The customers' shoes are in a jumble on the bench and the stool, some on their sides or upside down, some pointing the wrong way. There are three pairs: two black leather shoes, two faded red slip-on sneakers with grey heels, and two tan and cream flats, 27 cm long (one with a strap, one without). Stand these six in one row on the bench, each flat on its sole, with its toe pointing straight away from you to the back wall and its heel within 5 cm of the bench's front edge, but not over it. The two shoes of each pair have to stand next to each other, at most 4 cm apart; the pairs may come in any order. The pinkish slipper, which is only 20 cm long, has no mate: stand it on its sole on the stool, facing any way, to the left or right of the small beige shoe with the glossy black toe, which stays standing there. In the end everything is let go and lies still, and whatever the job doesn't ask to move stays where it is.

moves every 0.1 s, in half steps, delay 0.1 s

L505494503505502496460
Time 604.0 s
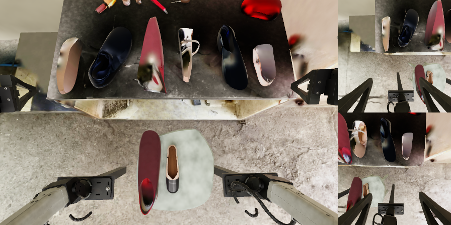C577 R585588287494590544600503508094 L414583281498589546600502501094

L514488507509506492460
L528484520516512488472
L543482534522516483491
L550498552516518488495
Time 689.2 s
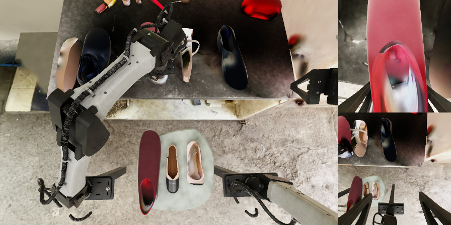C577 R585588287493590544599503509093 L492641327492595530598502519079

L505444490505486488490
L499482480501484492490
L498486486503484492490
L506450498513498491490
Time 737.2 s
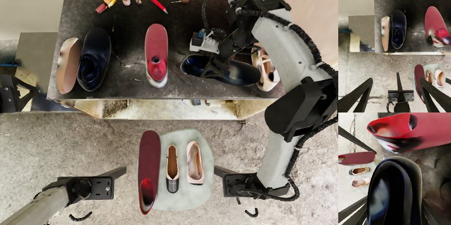C577 R532632319447583484502520598070 L415584281499589546600501500094

R481550432519418489490
R482560439514424498490
R483566443511430504490
R489570457507448505490
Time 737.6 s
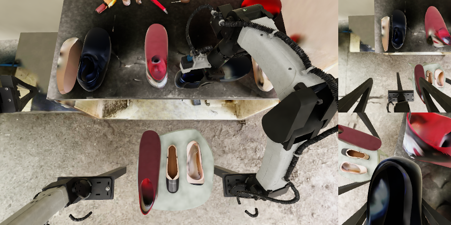C577 R527637312456587477465507593070 L415584281499589546600501500094

R494574468507464505490
R499564477501480502490
R500554482497490500490
R500534484496494498490
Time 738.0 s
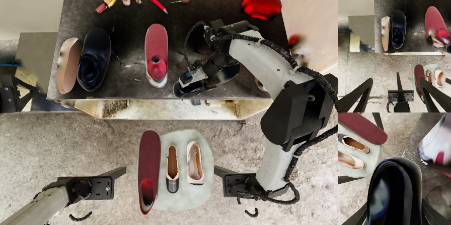C577 R526647310458587475450501586070 L415584281499589546600501500094

R500526482493496498490
R503522476489496496490
R503520473488496495490
R504520470486496496490
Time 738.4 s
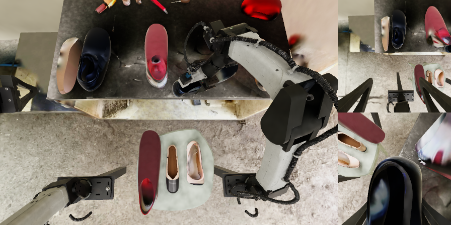C577 R526648311457587477449497586070 L415584281499589546600501500094

R505520472486498496490
R505518472486498496490
R505516475488498495490
R503512479489498496490
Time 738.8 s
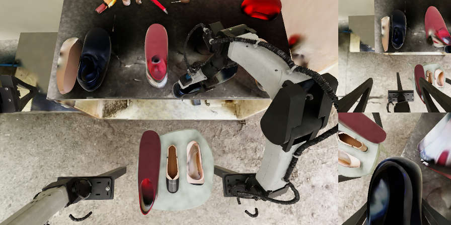C577 R526649310457587476448498585070 L415584281499589546600501500094

R504510483489500496490
R505510488492500497490
R505510490493500498490
R503510495
